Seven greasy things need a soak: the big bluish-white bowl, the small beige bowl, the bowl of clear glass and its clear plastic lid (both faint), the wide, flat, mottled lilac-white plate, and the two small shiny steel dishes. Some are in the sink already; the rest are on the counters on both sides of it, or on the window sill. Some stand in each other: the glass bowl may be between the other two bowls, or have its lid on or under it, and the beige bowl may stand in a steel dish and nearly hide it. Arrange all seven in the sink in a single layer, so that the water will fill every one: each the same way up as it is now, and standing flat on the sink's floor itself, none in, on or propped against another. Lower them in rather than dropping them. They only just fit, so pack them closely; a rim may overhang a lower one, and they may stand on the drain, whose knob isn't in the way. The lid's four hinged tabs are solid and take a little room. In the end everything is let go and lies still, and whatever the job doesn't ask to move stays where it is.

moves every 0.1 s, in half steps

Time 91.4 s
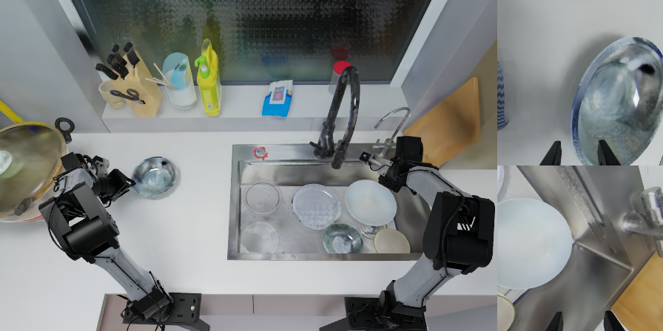C558 R616726380522585548552448568033 L398727372532583546575449541031

L498494504
hold
L502502498
L502502498
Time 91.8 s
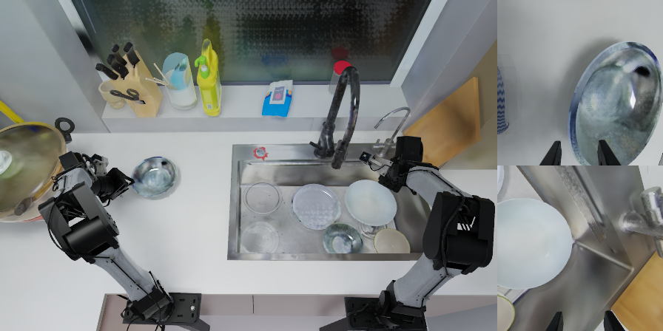C558 R616726380522585548552448568033 L398727372532583547576448540031

L502502498
L502502498
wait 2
L507518509
L513536519
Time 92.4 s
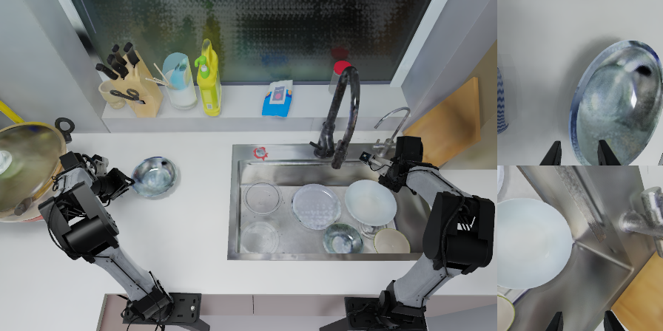C558 R616726380522585548552448568033 L398728373532583546575448540031

L513544521
L513544521
L507534513502498502492
L504526506500496502491
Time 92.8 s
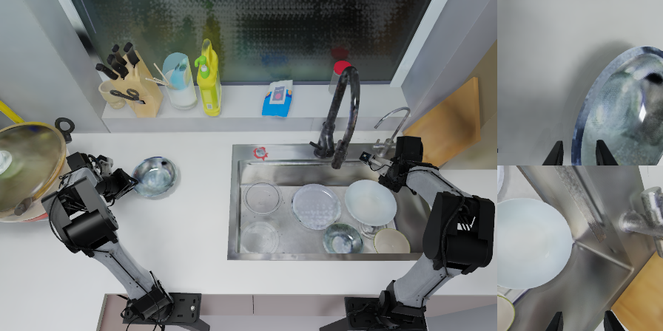C558 R616726380522585548552448568033 L399733375533582546576448539026

L504520502500496502495
L506518500
L508516499
L508516497
